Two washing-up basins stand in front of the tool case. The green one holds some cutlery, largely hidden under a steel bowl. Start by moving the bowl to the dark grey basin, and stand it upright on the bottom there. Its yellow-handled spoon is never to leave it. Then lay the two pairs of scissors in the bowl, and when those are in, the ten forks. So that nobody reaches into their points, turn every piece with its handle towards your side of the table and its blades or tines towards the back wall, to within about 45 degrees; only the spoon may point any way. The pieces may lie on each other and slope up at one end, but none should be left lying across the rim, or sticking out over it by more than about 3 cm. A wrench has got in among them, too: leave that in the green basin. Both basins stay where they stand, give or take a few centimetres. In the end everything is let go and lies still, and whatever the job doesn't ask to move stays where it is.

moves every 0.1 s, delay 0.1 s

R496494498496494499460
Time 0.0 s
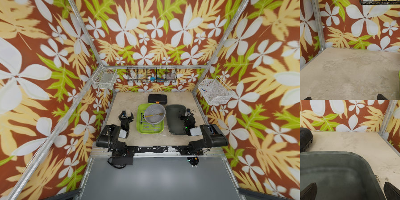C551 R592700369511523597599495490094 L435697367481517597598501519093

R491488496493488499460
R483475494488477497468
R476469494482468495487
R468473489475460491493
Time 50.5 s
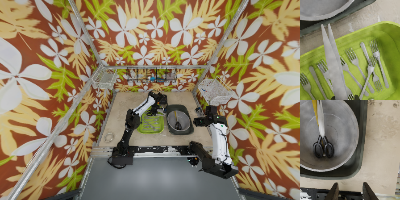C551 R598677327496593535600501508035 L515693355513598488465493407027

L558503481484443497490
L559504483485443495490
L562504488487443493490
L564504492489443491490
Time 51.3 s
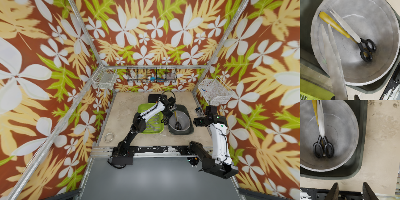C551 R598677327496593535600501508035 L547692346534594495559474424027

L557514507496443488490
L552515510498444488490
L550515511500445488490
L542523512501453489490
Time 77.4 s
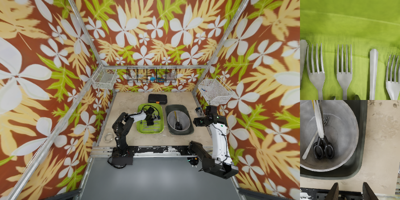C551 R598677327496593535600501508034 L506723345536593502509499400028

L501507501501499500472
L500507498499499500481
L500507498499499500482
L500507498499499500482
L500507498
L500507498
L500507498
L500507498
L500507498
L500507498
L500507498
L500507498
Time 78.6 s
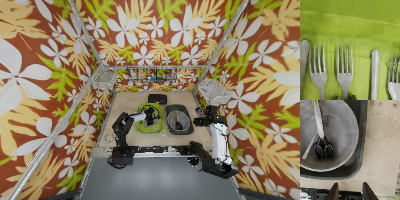C551 R598677327496593535600501508034 L506723345537593503510500400019

L500500499
L499493499
L496475499
L493457499
L491435501500498499490
L491418503502497498490
L499424505500489498490
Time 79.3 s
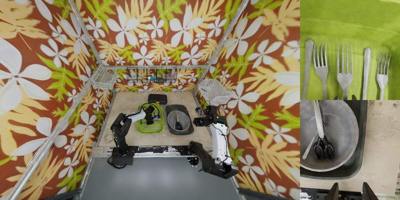C551 R598677327496593535600501508034 L505714345535593502510498401019

L506440503495482500490
L522464503490470501490
L535480504487461502490
L547493506485454501490
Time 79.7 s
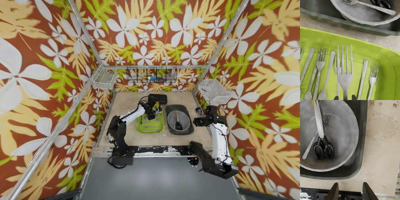C551 R598677327496593535600501508034 L511694349538592508527497404019

L550497509485449499490
L552496511487446497490
L554493511489444495490
L556493509491444493490
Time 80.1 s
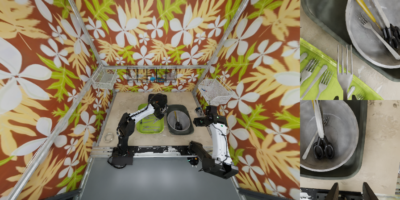C551 R598677327496593535600501508034 L529695350533594510565485426019

L557496507492443492490
L555500506493444491490
L554502506494444491490
L544510506495450491490
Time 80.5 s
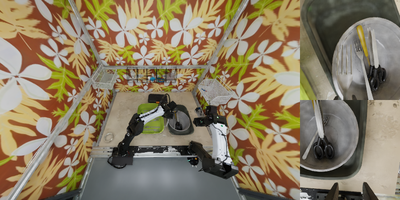C551 R598677327496593535600501508034 L550696349533593518591474467019

L535516506497456492490
L517523506498467495490
L510525509501477496490
L504518511503485497490
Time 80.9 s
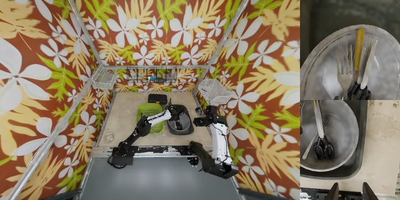C551 R598677327496593535600501508034 L561704348529592525595469503019

L502514510503491498490
L503506509504494498490
L502503508504496499490
L500502507503497500514
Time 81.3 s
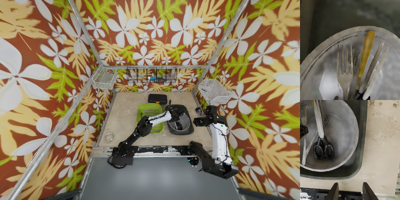C551 R598677327496593535600501508034 L561708349529592527594467510019

L499502506503497501510
L499502506503498501508
L499502506503498501500
L499502504
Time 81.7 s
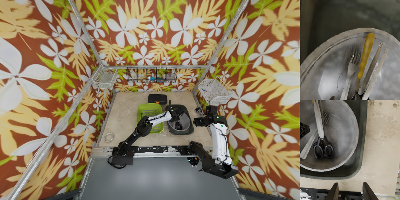C551 R598677327496593535600501508034 L562708350529591529593466511029

L499503503
L499503501
L499503500
L499502499
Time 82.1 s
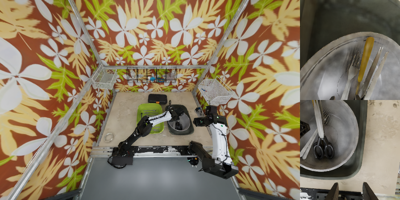C551 R598677327496593535600501508034 L562708351529591531593466511029

hold
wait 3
L500490500
L500481500
L494469503500505501505
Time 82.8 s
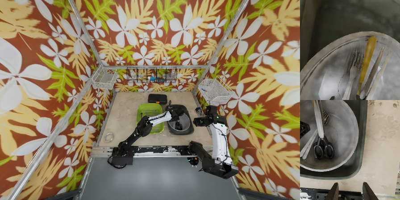C551 R598677327496593535600501508034 L561708351528591531594467512029

L489459506500510502505
L474461512501521505500
L461466517501531507500
L447473521502540509500
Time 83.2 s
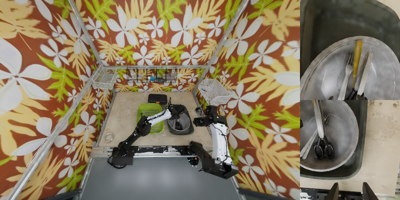C551 R598677327496593535600501508034 L559701353529591528595470501033

L442470520504546508500
L444469516507551506500
L448471511508554504500
L449477508509556503500
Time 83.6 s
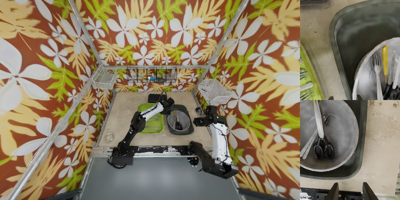C551 R598677327496593535600501508034 L540699362526595519592481466033

L449481507510556502500
L448486506511556500500
L449487505512556498500
L453488504513555496500
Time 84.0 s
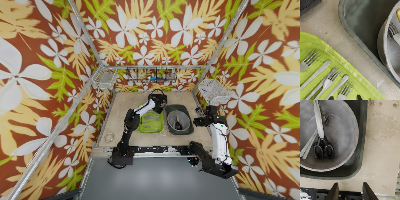C551 R598677327496593535600501508034 L521700366527596509567488426033

L458488504514554494500
L469487502513547492500
L478486501512541492500
L492483499509529492500
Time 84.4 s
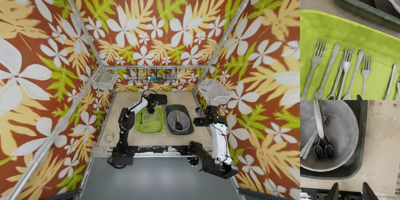C551 R598677327496593535600501508034 L505704368529596502529494404033

L501480498507519492500
L506479496505511492500
L506479496504507492500
L505479496503505493500
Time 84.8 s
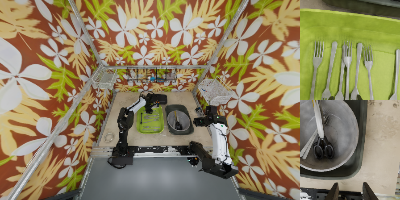C551 R598677327496593535600501508034 L502704369531595501512497401033

L505478497502504493500
L504481498502502494500
L503488498501501496500
L502494499
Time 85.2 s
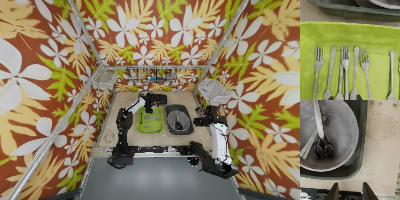C551 R598677327496593535600501508034 L504700368536593502508499400033

hold
hold
hold
hold
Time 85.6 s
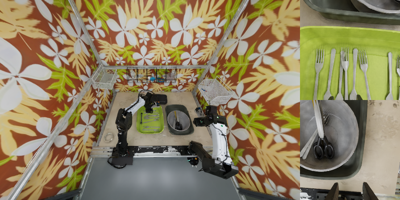C551 R598677327496593535600501508034 L504698368538593502508499400033

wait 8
L499502501
L499502500
L499502500
L499502500
L492503491499498501500
L485503481499496501500
L473504465499492501500
L466499457501490500500
L470494463504490499500
L476493473505490498500
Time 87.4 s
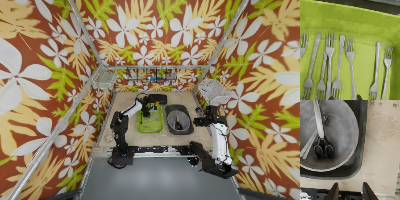C551 R598677327496593535600501508034 L495701355535594500514495401033

L487497488504493498500
L493502496502496499500
L498503501
L499504500
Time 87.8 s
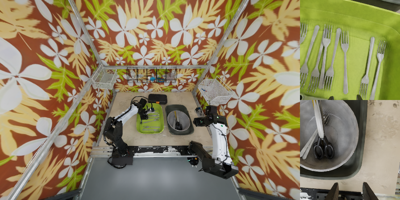C551 R598677327496593535600501508034 L491698351536593505520498402033

L498504499
L498504498
L498503498
hold
